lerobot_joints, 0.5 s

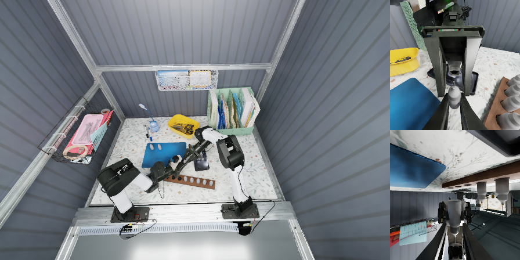R joints 26 126 94 -74 -61 72, 271 -6 107, -51 73 -45, -82 -57 1, 27. L joints -43 103 19 70 12 5, 264 5 85, 55 -80 -22, -83 -56 -1, 19. Camera -130 -60 892, 63 -1 -77, -3 -100 -1
{"right_j1.pos": 26.5, "right_j2.pos": 125.8, "right_j3.pos": 94.4, "right_j4.pos": -74.5, "right_j5.pos": -61.0, "right_j6.pos": 72.4, "right_grip.pos": 29, "left_j1.pos": -43.3, "left_j2.pos": 102.6, "left_j3.pos": 18.7, "left_j4.pos": 69.8, "left_j5.pos": 12.1, "left_j6.pos": 4.6, "left_grip.pos": 21}

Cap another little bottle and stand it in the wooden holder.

{"right_j1.pos": 24.3, "right_j2.pos": 126.5, "right_j3.pos": 99.6, "right_j4.pos": -82.8, "right_j5.pos": -54.4, "right_j6.pos": 46.8, "right_grip.pos": 30, "left_j1.pos": -44.1, "left_j2.pos": 101.1, "left_j3.pos": 18.2, "left_j4.pos": 66.1, "left_j5.pos": 7.2, "left_j6.pos": 2.1, "left_grip.pos": 15}
